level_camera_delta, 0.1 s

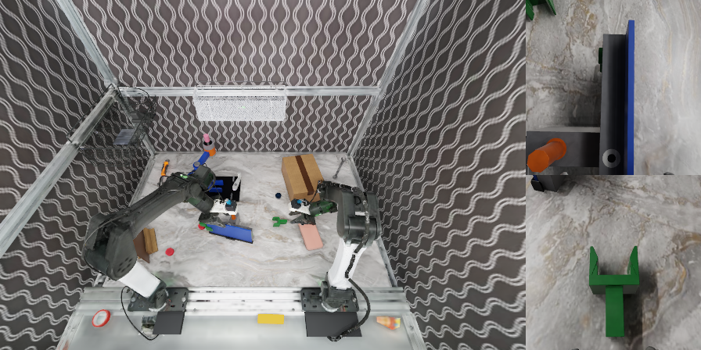R 133 832 412, -79 60 -5, -6 0 100, 35. L -141 731 353, 55 83 -15, -21 -4 -98, 47. Camera 883, 0 79 62, 100 -1 0

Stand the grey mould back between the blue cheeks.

R500500500500500500499 L506494499502503493501
